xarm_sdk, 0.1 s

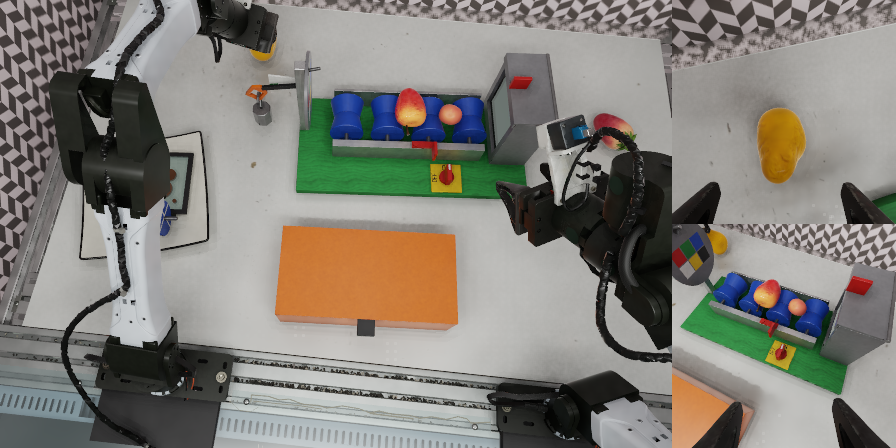R 281 -178 221, 70 37 -61, 46 -89 0, 62. L 581 252 105, 53 -13 -84, -23 -97 1, 80. Camera -11 50 799, 33 2 -94, 10 -99 1
right.set_servo_cartesian([281.3, -178.0, 221.3, 179.9, -52.5, 27.6])
right.set_gripper_position(570)
left.set_servo_cartesian([581.4, 252.5, 104.5, 179.5, -33.2, -13.3])
left.set_gripper_position(731)

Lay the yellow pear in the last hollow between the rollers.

right.set_gripper_position(572)
left.set_servo_cartesian([583.8, 252.3, 96.7, 179.2, -32.4, -12.3])
left.set_gripper_position(733)
